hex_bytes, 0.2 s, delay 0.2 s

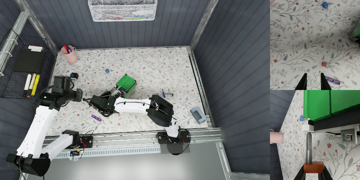R -161 841 404, -12 63 77, 58 67 -45, 27. L -318 758 374, 9 83 56, 99 0 -17, 22. Camera 965, 0 89 46, 100 0 0

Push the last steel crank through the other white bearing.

7F97F97F77FE8077F5D36800800800800800800C06
